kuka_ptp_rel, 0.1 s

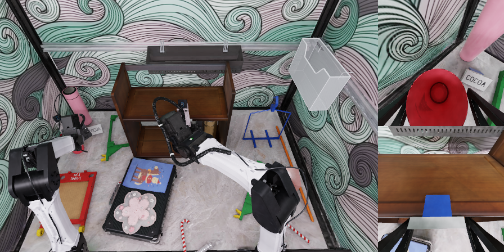R joints 45 104 87 -24 38 27, 420 -33 252, 87 -2 -50, -2 -100 0, 90. L joints 12 115 72 -1 -24 -22, 486 483 96, 55 55 -63, 71 -71 0, 99. Camera -127 -54 880, 65 0 -76, -1 -100 -1

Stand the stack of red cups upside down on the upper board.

R: GRIP(91.0)
L: PTP_REL {A1 0.10, A2 0.05, A3 0.08, A4 -0.17, A5 0.10, A6 0.03}
L: GRIP(94.4)
